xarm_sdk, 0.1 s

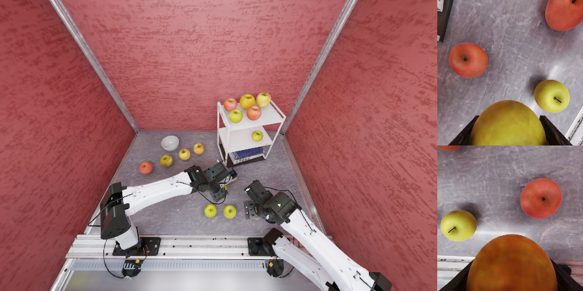R 130 -236 131, 25 1 -97, 7 -100 1, 76. L 219 -79 132, 20 -36 -91, -87 -49 0, 62. Camera -52 -62 799, 64 -1 -77, 0 -100 1
right.set_servo_cartesian([129.7, -235.9, 130.6, 179.4, -14.4, 3.9])
right.set_gripper_position(705)
left.set_servo_cartesian([218.9, -78.9, 132.2, 179.9, -24.5, -60.3])
left.set_gripper_position(579)

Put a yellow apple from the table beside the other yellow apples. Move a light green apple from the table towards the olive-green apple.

right.set_servo_cartesian([130.0, -235.8, 130.9, 178.9, -13.6, 4.2])
right.set_gripper_position(319)
left.set_servo_cartesian([219.8, -79.8, 131.4, 179.9, -24.5, -60.3])
left.set_gripper_position(202)
